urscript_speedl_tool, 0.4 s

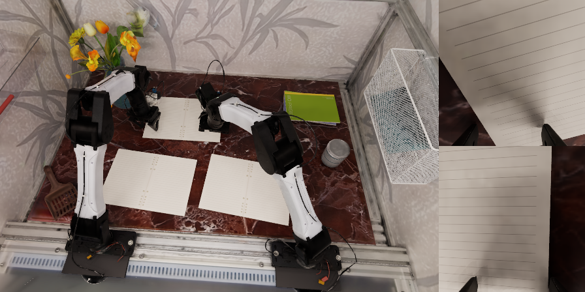R -8 842 607, -9 93 36, 99 11 -5, 64. L -254 844 612, 10 99 -7, 94 -11 -31, 58. Camera 860, 2 85 53, 100 -2 0

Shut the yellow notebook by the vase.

speedl(in_tool([-0.001, -0.017, 0.003, -0.01, 0.01, -0.01]), a=5) # right
rq_move(84) # right
speedl(in_tool([0.005, 0.022, 0.001, -0.06, 0.01, 0.04]), a=5) # left
rq_move(97) # left
